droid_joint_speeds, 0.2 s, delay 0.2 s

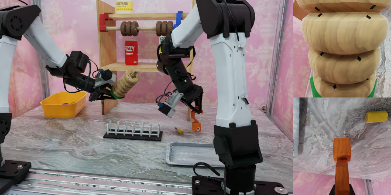R joints 28 103 75 -60 30 -91, 329 -227 102, 25 -44 -86, 88 48 1, 13. L joints -12 107 59 11 44 74, 423 94 119, 40 -80 -44, -77 -3 -64, 20. Camera -508 -185 358, 96 15 -25, 16 -99 0

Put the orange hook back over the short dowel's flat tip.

[0.41, -0.34, 0.28, -0.05, -0.09, 0.73, 1.00, 0.00, 0.01, 0.00, 0.00, 0.00, 0.01, 0.92]
